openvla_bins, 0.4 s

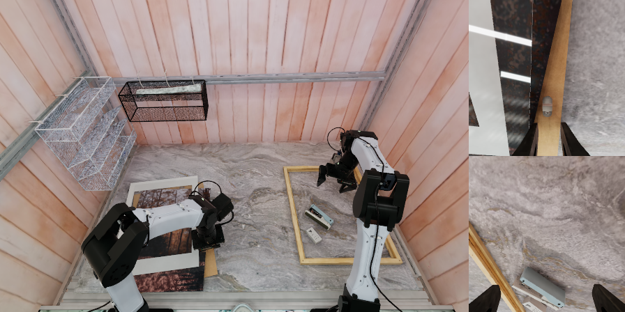R 374 121 912, -18 71 68, 96 28 -4, 87. L -86 322 821, 2 71 71, 97 -19 16, 21. Camera 828, -3 -70 -72

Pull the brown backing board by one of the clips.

128 128 128 128 128 127 246 127 124 132 128 128 128 59
